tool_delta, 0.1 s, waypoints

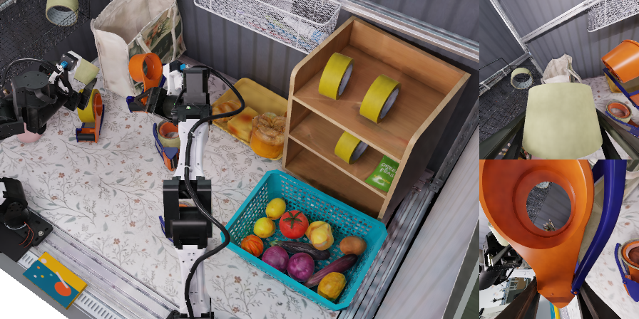R -246 982 891, -81 35 47, 52 80 30, 46. L -408 915 930, 32 18 93, 85 38 -37, 86. Camera 1248, 0 81 59, 100 1 0

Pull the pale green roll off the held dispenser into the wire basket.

R539481509503513504456 L507479503505494491496
